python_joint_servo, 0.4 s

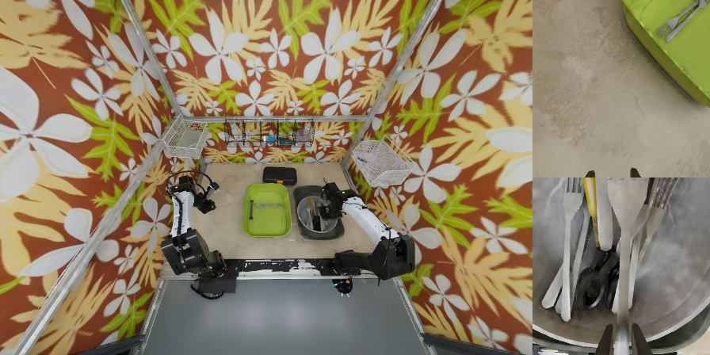R joints 12 75 59 -69 0 7, 220 -259 118, 7 1 -100, 9 -100 0, 15. L joints 23 81 72 -72 20 62, 271 355 173, 28 -25 -93, -65 -76 1, 29. Camera -119 64 893, 63 0 -78, -1 -100 0
right.servo_j([0.207, 1.315, 1.027, -1.204, -0.001, 0.117])
right.gripper.move(0.015)
left.servo_j([0.398, 1.408, 1.261, -1.248, 0.352, 1.076])
left.gripper.move(0.029)

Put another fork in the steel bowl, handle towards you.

right.servo_j([0.191, 1.289, 0.915, -1.072, 0.025, 0.188])
right.gripper.move(0.000)
left.gripper.move(0.028)
